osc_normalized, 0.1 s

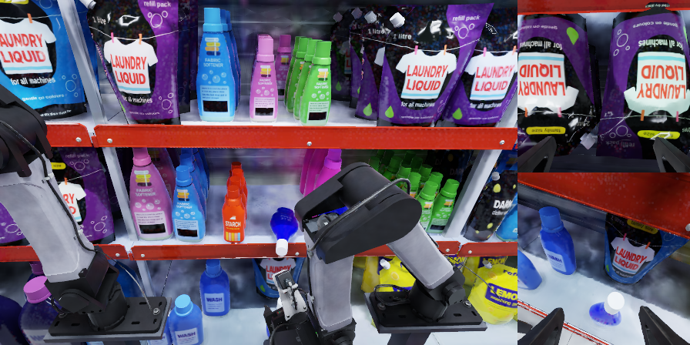R 83 -36 -75, 86 29 -42, 37 -92 12, 74. L 110 588 225, 83 -1 -56, 2 100 0, 92. Camera -326 40 519, 87 -3 -49, -3 -100 1

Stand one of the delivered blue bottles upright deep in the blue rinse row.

[-0.009, -0.010, 0.053, -0.087, -0.001, 0.064, -0.61, 0.000, 0.000, 0.000, 0.000, 0.000, 0.000, -1.00]
